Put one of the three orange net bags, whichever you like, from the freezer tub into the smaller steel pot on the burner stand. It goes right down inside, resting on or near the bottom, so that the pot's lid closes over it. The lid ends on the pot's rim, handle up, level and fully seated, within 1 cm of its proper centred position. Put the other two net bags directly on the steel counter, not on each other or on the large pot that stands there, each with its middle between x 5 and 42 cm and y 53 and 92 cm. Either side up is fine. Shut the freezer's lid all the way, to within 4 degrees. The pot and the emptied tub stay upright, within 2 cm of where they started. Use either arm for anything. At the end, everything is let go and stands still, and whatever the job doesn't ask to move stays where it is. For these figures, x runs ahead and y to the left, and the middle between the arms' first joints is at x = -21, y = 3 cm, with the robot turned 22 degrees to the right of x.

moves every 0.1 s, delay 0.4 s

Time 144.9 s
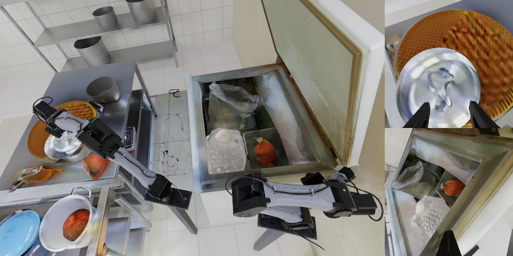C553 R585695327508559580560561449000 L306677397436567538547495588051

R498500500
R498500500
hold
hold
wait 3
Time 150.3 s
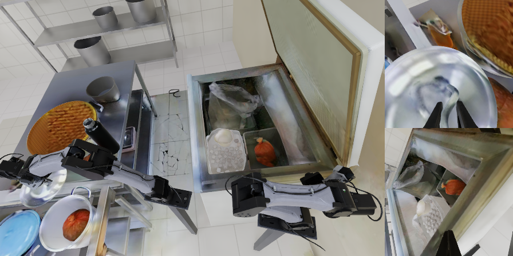C553 R585694327508559580560562449000 L301687338442573537549495587019

L521475481501512507490
L524478483502514507490
L530482481502516506490
L526480486503514505490
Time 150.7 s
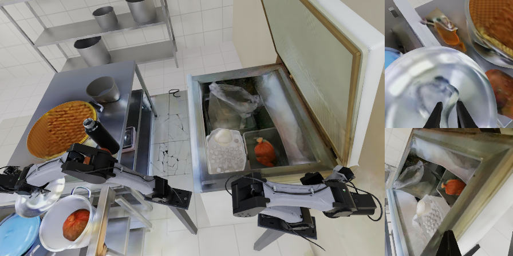C553 R585694327508559580560562449000 L305687325441572537551497586019

L527480487502515506490
L530482490503517506490
L535486488504519506490
L530484493504516505490
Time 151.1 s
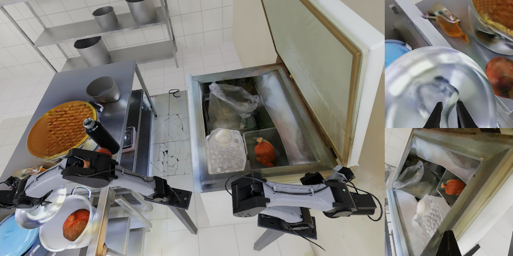C553 R585694327508559580560562449000 L310689317444572540556498583019

L530489495504516505490
L532495498505517505490
L534500498506518504490
L529497500506515504490
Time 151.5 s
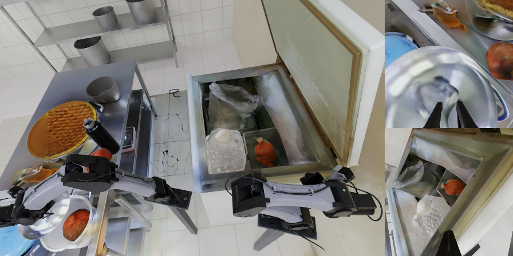C553 R585694327508559580560562449000 L318692306447573544563499577019

L521500504506512504490
L514506512507511503490
L511508515508509503490
L507506514509508503490
